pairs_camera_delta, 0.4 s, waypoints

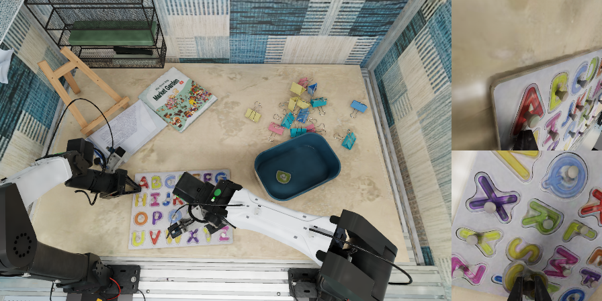R -50 175 724, -19 32 93, -50 -85 19, 9. L -273 118 794, 65 28 70, 75 -31 -58, 0. Camera 791, -1 -40 -92

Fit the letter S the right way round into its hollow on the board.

R: position x=-6 y=+10 z=+21 rotation rx=-1.5 ry=-2.7 rz=-2.2 grip=-7 | L: position x=-8 y=+10 z=+9 rotation rx=-1.4 ry=-3.7 rz=+1.6
